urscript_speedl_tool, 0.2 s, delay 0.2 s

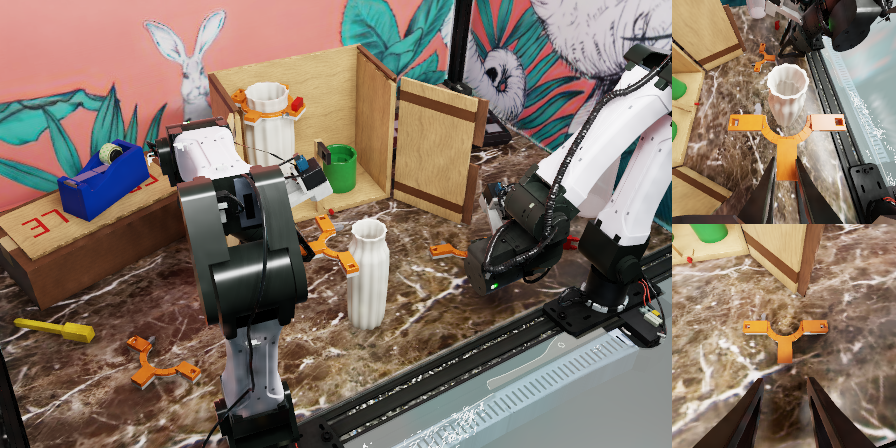R 247 749 853, -18 71 68, 97 1 25, 47. L -47 627 738, 66 71 24, 35 -1 -93, 20. Camera 797, 0 62 78, 100 0 0

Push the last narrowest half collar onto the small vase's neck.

speedl(in_tool([0.001, 0.014, 0.051, -0.03, 0.02, 0.00]), a=5) # right
rq_move(129) # right
speedl(in_tool([0.000, 0.000, 0.000, 0.00, 0.00, 0.00]), a=5) # left
rq_move(236) # left
